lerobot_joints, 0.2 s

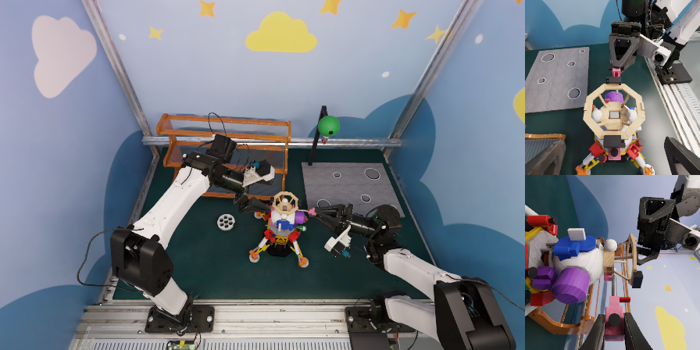R joints 9 66 20 49 -61 -88, 250 -113 234, 34 94 1, 0 -1 100, 16. L joints -22 92 90 -60 56 59, 273 45 294, -7 -87 -49, -100 9 -2, 92. Camera -138 74 882, 64 -2 -77, 0 -100 2
{"right_j1.pos": 9.0, "right_j2.pos": 65.7, "right_j3.pos": 19.6, "right_j4.pos": 48.6, "right_j5.pos": -61.4, "right_j6.pos": -88.5, "right_grip.pos": 17, "left_j1.pos": -21.5, "left_j2.pos": 92.2, "left_j3.pos": 89.6, "left_j4.pos": -59.7, "left_j5.pos": 56.4, "left_j6.pos": 58.5, "left_grip.pos": 99}

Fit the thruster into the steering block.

{"right_j1.pos": 10.0, "right_j2.pos": 67.5, "right_j3.pos": 19.9, "right_j4.pos": 50.5, "right_j5.pos": -60.5, "right_j6.pos": -88.6, "right_grip.pos": 0, "left_j1.pos": -21.5, "left_j2.pos": 92.2, "left_j3.pos": 89.6, "left_j4.pos": -59.7, "left_j5.pos": 56.4, "left_j6.pos": 58.5, "left_grip.pos": 100}
